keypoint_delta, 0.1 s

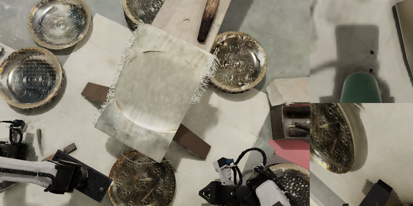R 165 904 -104, -61 79 -6, 78 59 -22, 22. L -504 1014 42, 0 100 9, 99 1 -11, 28. Camera 1039, 0 98 22, 100 0 0

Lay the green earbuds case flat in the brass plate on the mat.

R500500500496497501503502499 L478488501474500503531500497
